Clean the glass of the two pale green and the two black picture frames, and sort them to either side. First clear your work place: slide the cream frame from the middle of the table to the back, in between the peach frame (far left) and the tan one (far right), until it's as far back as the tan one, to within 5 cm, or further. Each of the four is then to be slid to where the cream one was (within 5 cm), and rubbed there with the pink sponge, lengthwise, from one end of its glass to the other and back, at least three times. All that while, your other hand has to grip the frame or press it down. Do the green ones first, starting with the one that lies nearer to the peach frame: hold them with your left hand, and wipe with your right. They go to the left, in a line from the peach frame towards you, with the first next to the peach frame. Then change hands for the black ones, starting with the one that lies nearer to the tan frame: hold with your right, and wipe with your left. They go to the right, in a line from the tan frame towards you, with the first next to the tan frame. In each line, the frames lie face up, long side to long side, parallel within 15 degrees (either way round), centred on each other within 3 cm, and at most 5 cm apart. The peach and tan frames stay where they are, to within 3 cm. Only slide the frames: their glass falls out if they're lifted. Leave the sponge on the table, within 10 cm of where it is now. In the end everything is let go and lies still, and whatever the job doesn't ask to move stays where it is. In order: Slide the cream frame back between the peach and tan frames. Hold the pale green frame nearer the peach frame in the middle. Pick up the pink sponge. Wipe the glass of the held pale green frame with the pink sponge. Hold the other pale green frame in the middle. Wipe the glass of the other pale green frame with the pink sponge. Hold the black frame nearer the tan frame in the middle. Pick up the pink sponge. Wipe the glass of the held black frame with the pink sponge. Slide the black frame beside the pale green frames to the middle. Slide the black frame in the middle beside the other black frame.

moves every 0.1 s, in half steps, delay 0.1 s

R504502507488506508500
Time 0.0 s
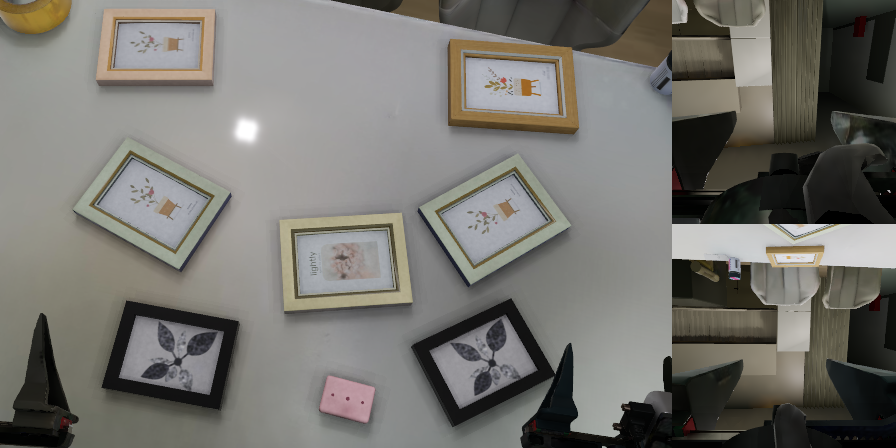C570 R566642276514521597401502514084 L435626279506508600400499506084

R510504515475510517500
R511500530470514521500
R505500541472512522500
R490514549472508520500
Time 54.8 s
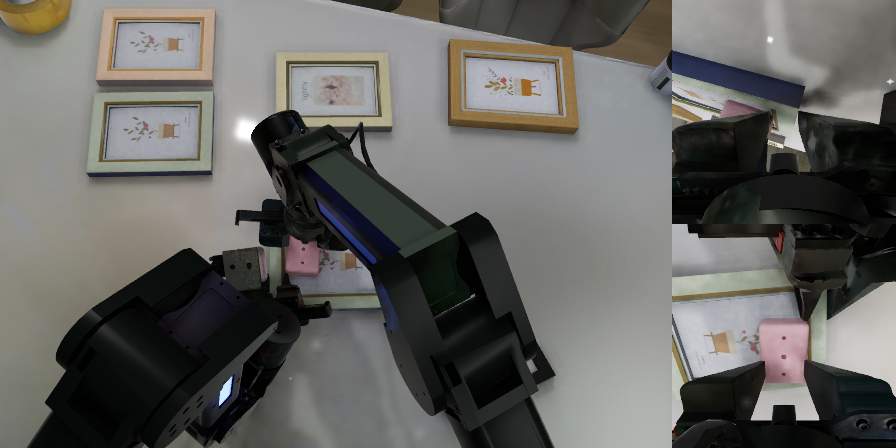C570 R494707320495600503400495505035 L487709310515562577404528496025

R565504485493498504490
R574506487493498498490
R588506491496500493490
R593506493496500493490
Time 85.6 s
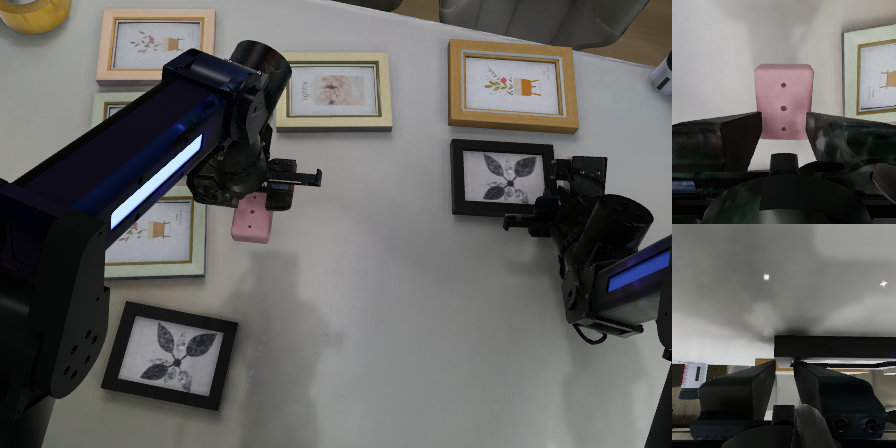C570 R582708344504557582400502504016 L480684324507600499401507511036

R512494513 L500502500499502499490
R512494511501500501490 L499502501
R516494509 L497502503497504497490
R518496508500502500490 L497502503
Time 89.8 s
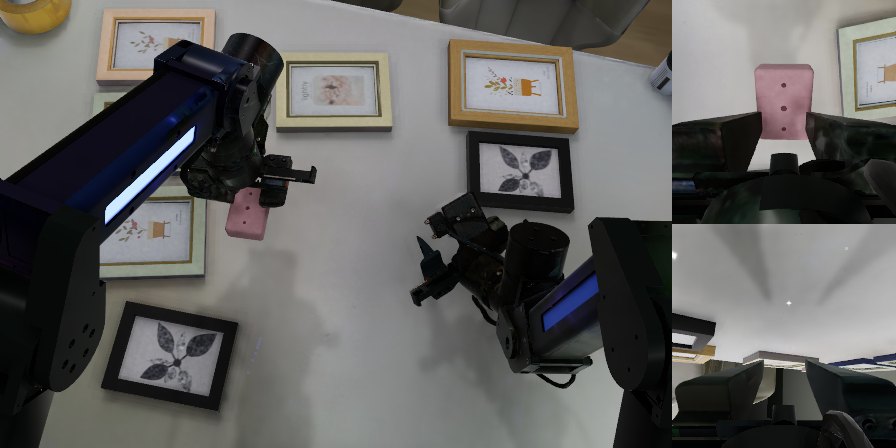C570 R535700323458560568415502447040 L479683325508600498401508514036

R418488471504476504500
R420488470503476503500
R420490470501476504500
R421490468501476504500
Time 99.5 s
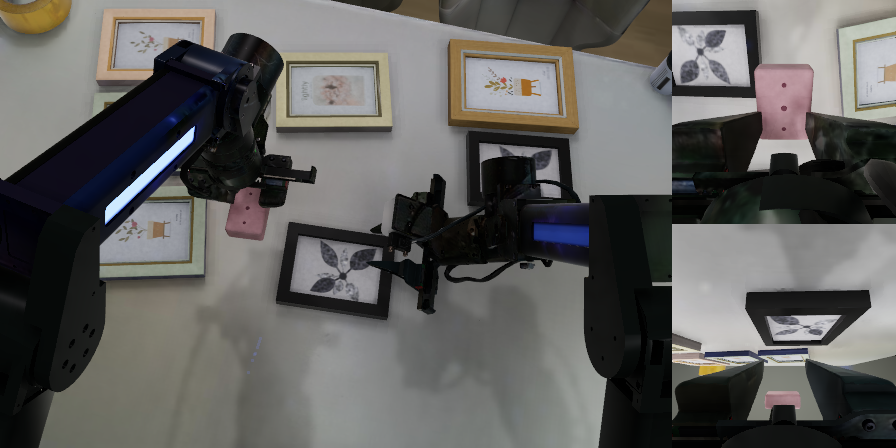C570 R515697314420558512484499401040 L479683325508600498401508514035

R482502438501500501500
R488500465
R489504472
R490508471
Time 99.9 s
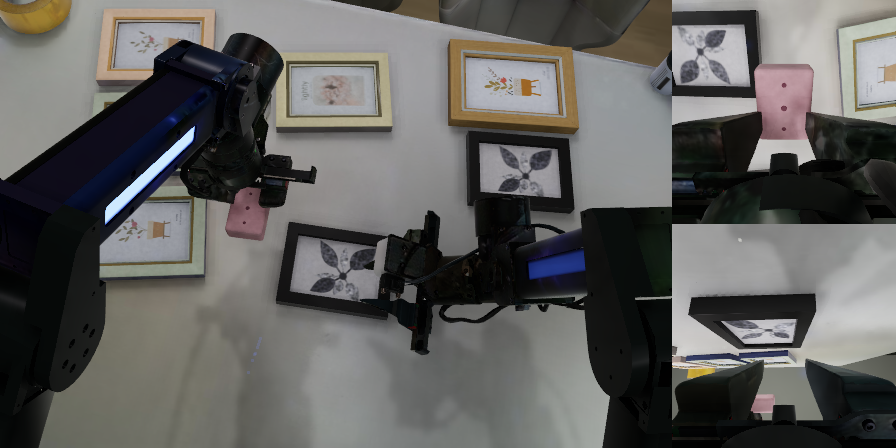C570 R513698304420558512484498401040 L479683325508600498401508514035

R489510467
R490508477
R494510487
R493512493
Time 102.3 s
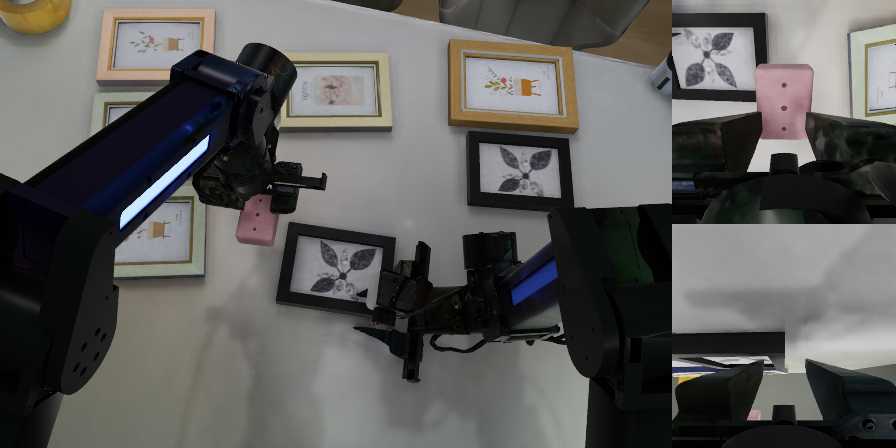C570 R512708297419558511485499401034 L484686323508600497401508514035

R501502501500500500473 L555534481501492501490
R500502500500500500484 L553536482501492501490
R500504500500500500484 L552538483503490500490
R500504500500500500485 L548538484503492500490
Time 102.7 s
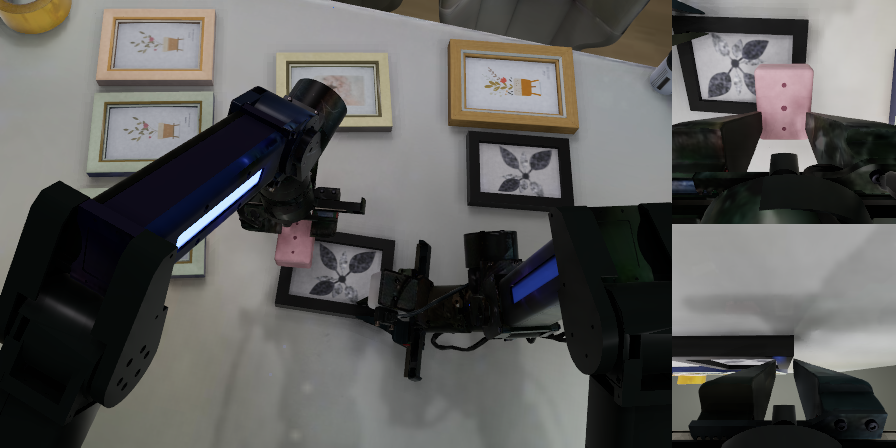C570 R512708298419557511486500401015 L494693318508600497401508510035

L530526492503494500490
L523526496501494501490
L518526500501494501490
L519530494
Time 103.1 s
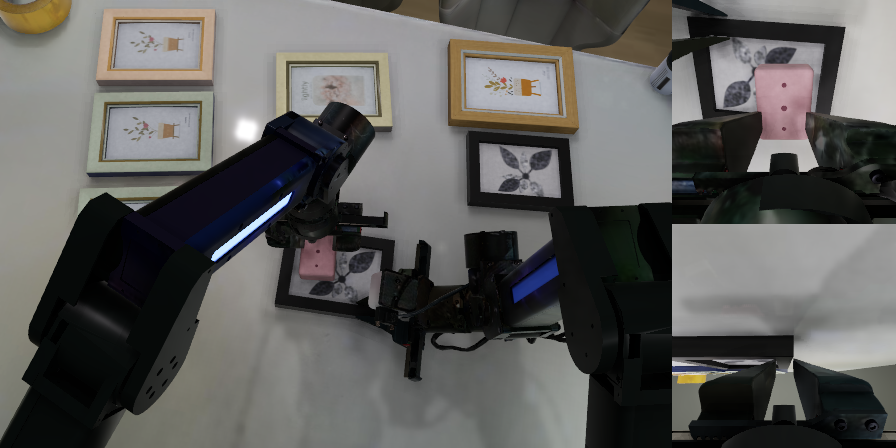C570 R512708298418557511486499401015 L501698316508600498401509507035

L515524492
L510520499
L503518503
L500518503503496500490
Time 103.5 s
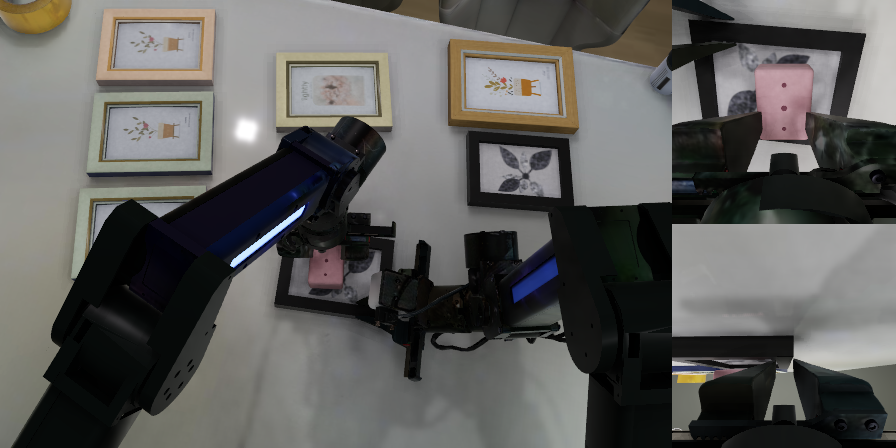C570 R512708298418557511486499401015 L503703315508600498401508506035

L501516501
L501518501
L500518500
L500512500
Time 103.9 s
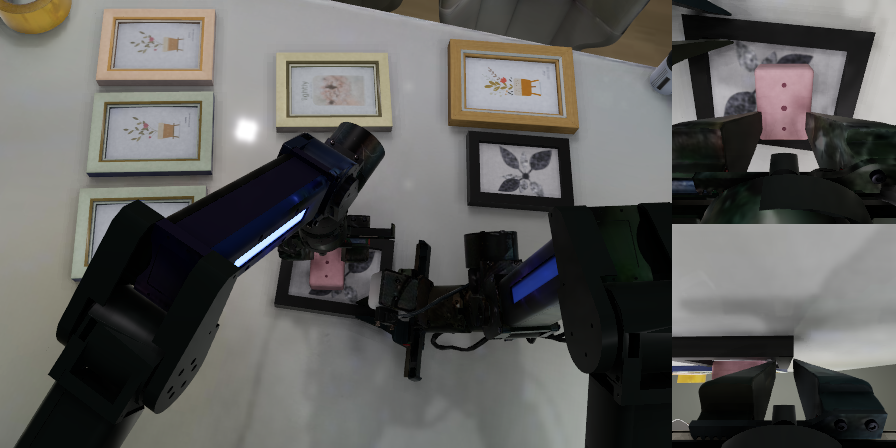C570 R512708298418556511486499401015 L503705315509600498400509505035

L500508500
L500506500
L500506500
L500506500
L500506500
L500506500
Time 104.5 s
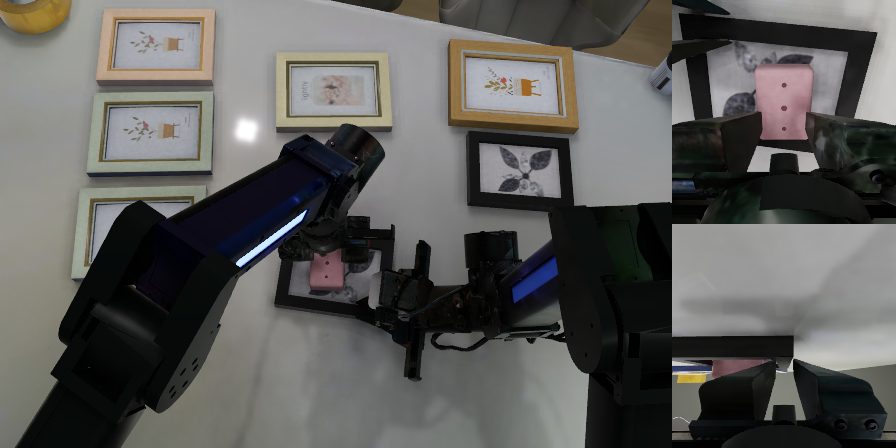C570 R512708298418556511486499401015 L503706315508600499400508505035

L500504500
L500504500
L500504500
L510502502
L520502504
L540500500
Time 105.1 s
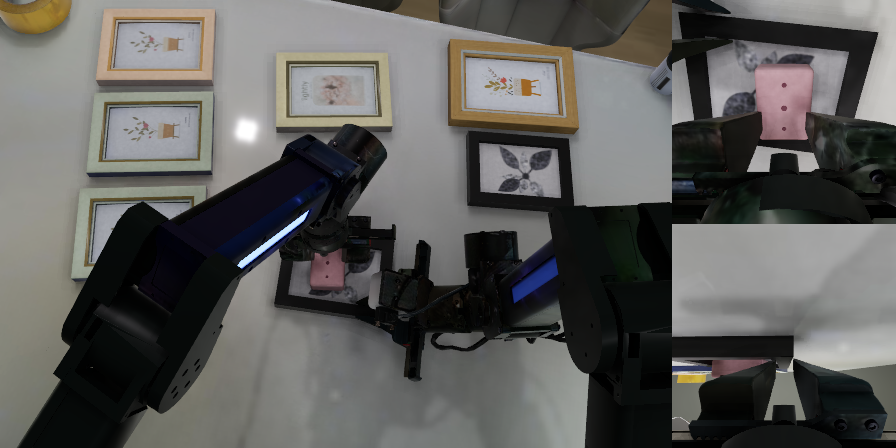C570 R512708298418556511486499401015 L504706315507600499400507504035

L554500495
L569500490
L576500489499500493490
L563500490499500493490
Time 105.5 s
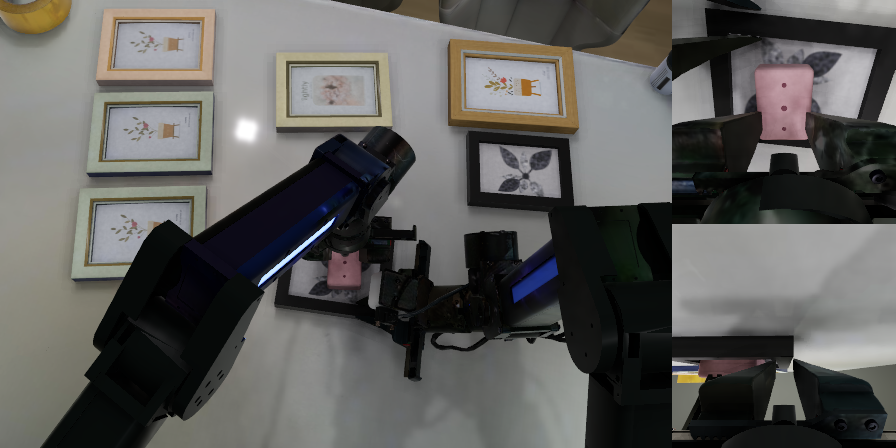C570 R512708298418556511486499401015 L511706315504600499400504504035

L549502492499500493490
L519498497498500491490
L496496498498500491490
L464496502498500491490
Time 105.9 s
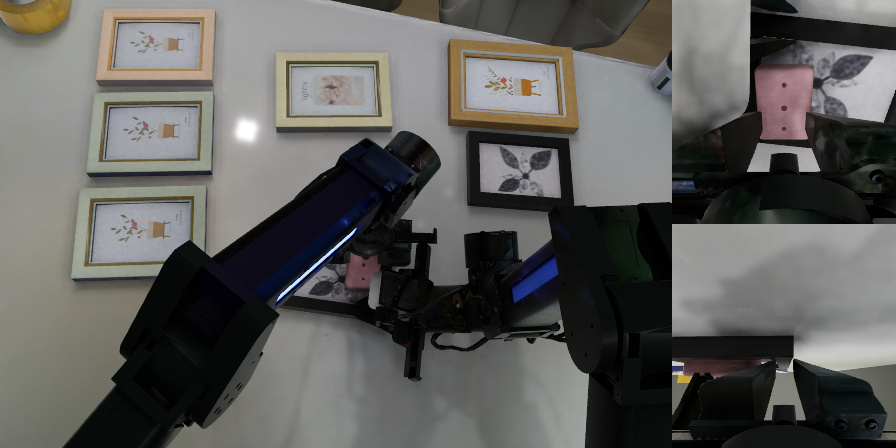C570 R512708298418556511486499401015 L515706315505600500400505504035

L437498508
L436500509
L424500514
R503502500 L416500513501500507490
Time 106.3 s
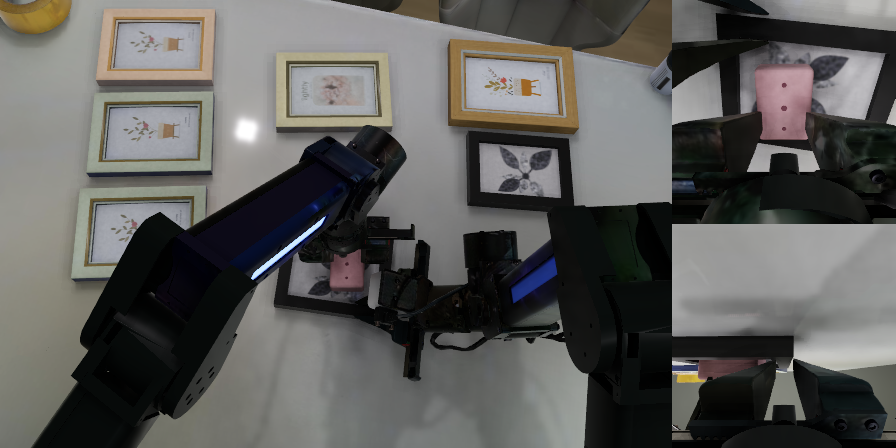C570 R512708298418556511486500401015 L509706315511599498401511504035

L424500514501500507490
L434502513501500507490
L444502509502502506490
L470504505501500507490
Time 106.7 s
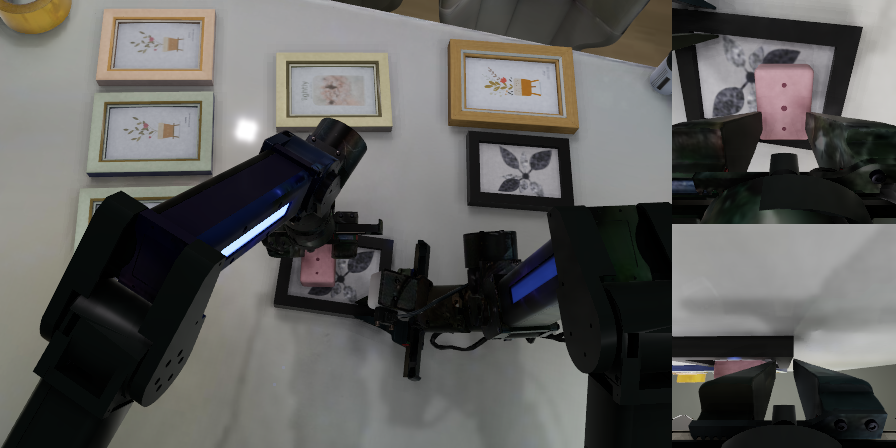C570 R512708298418556511486500401015 L500706316512599499401512504035

L494506502499500508490
L527506497501500510490
L553504493502498506490
L556502491
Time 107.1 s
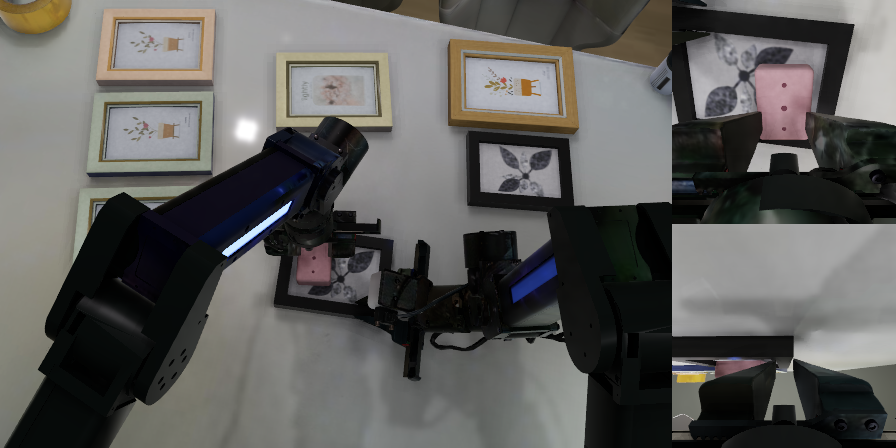C570 R512708298418556511486500401015 L500706317506600499400506504035

L573502486499500493490
L586500485498500491490
L580500485498502491490
L570502486499502490490
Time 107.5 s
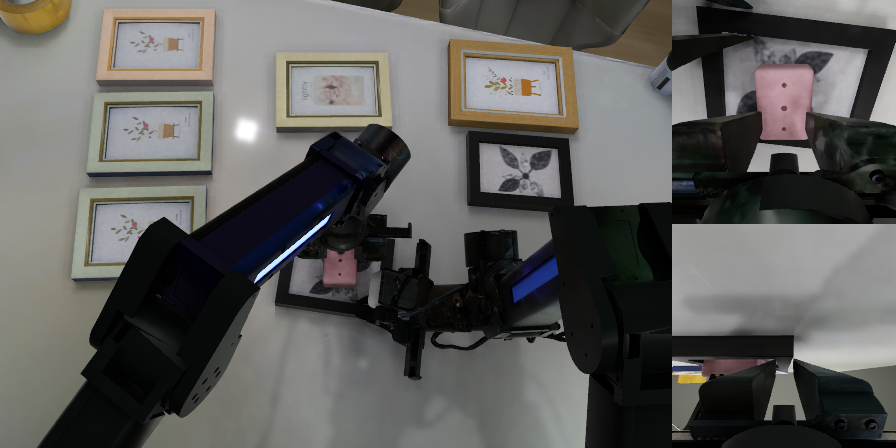C570 R512708298419557512486500401015 L510706316503600500400503504035

L554502489498500491490
L522500494496498493490
L496496496496500493490
L466496501496500493490
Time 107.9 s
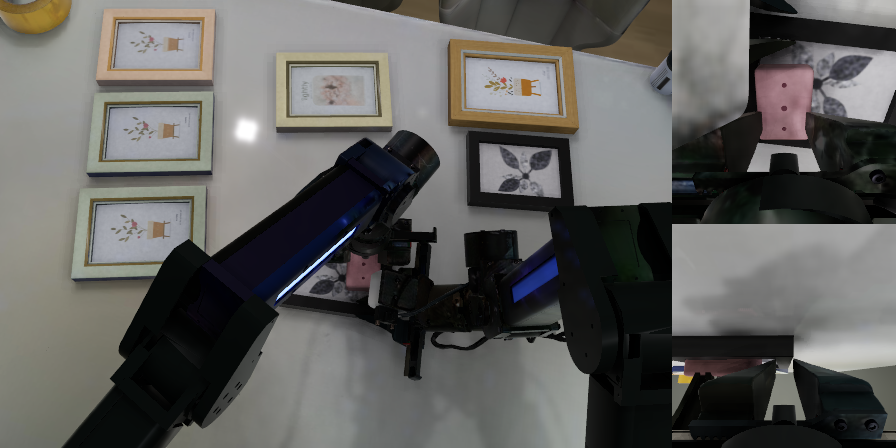C570 R512708298419557512486500401015 L515706315505600500400505504035

L437498505
L436500506
L426500513
L416502513502502506490
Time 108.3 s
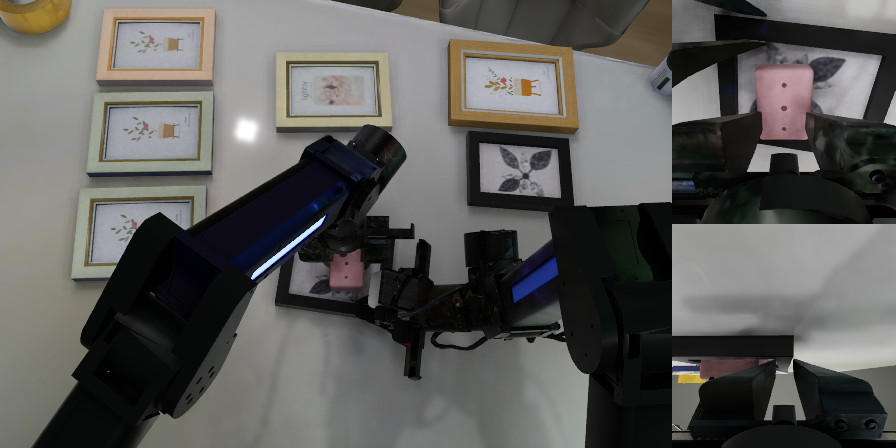C570 R512708298419557512486500401015 L509706315511599498401511503035

L426500513502502506490
L437502513502500506490
L443502511501500507490
L469504504499500508490
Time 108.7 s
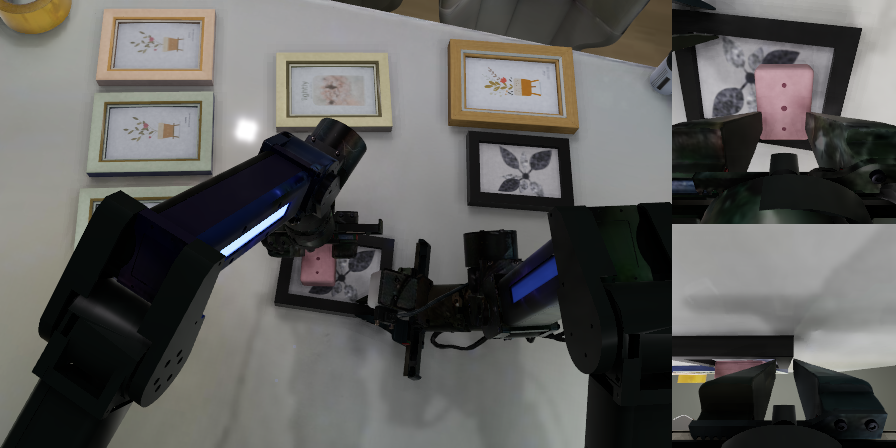C570 R512708298419557512486500401015 L500706316512599499401512504035

L493506501499500508490
L524506494501500510490
L552504489501498507490
L556504488
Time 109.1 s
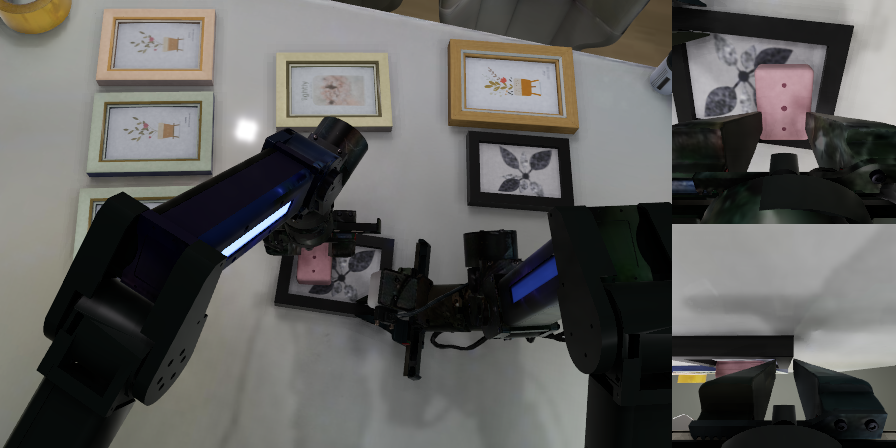C570 R512708298419557512486500401015 L500706317507600499400507504035

L572502484
L585500484496500493490
L579500483498502491490
L570502486499502490490
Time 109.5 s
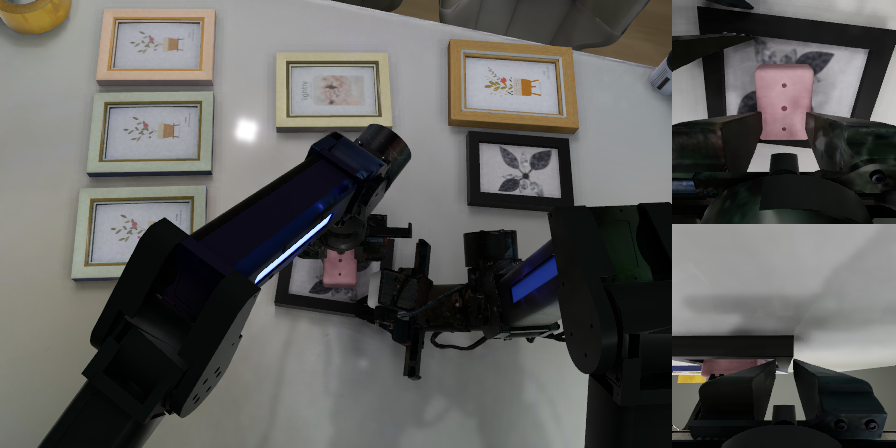C570 R512708298419557512486500401015 L510706316503600500400503504035

L554502489498500491490
L520500496496500493490
L496496496498500491490
L466496501498500491490
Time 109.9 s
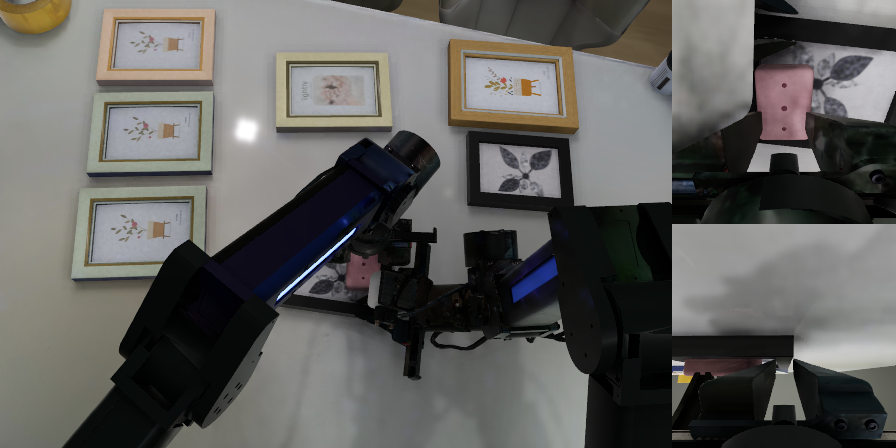C570 R512708298419557512486500401015 L515706315505600500400505504035

L437498508
L437500508
L424500511
L414502512501502507490
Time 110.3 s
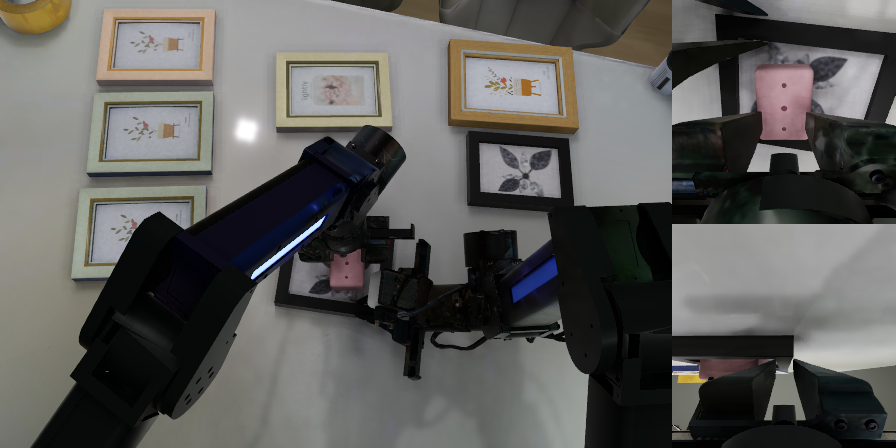C570 R512708298419557512486500401015 L509706315511599499401511504035

L424502511501500507490
L436502512501500507490
L443502511501500510490
L467504505499500508490
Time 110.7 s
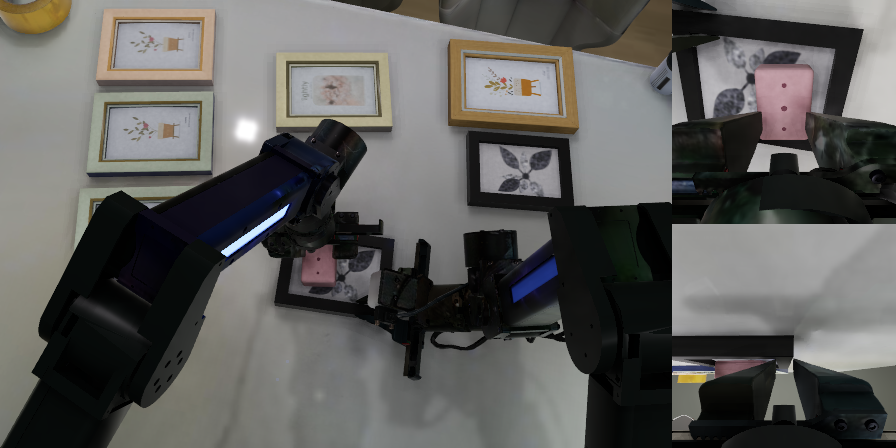C570 R512708298419557512486500401015 L500706316512599499401512504035

L490506501499500508490
L524504494499500508490
L550504490501498507490
L554504489
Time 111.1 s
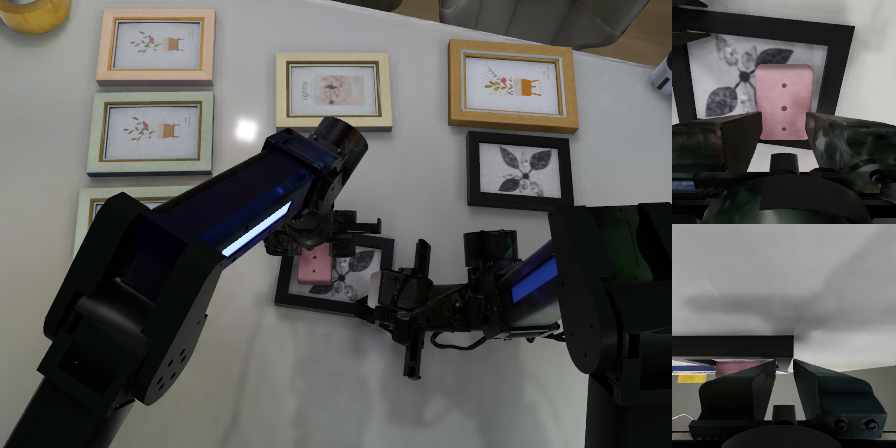C570 R512708298419557512486500401015 L500706317507600499400507504035

L570502486
L585500484496500493490
L579500483498502491490
L569502484499502490490
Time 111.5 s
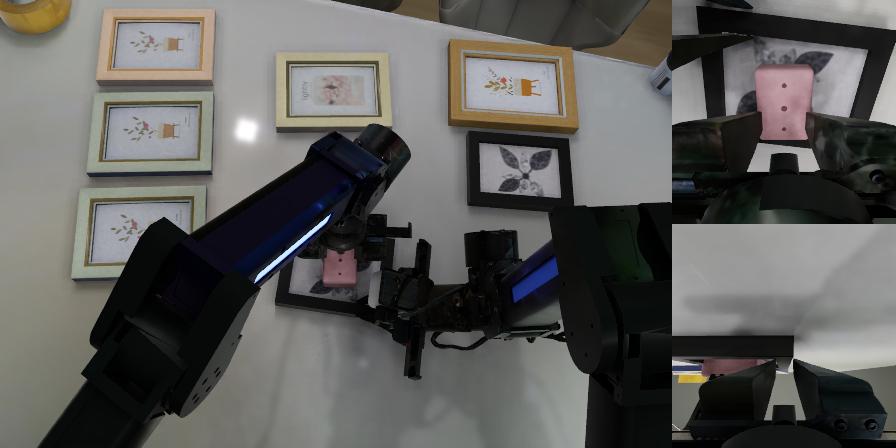C570 R512708298419557512486500401015 L510706316503600500400503504035

L554502489498500491490
L522500494496498493490
L496496496496500493490
L466496501496500493490
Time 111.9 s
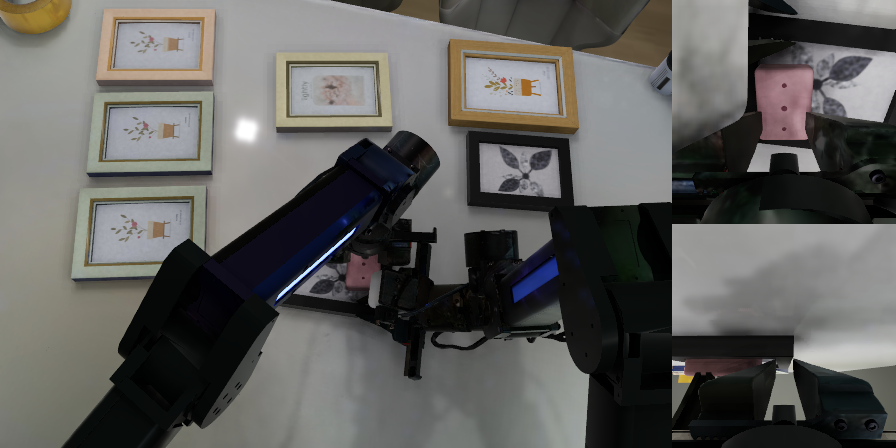C570 R512708298419557512486500401015 L515706315505600500400505504035

L437498505
L436500506
L423502512
L416502513502502506490
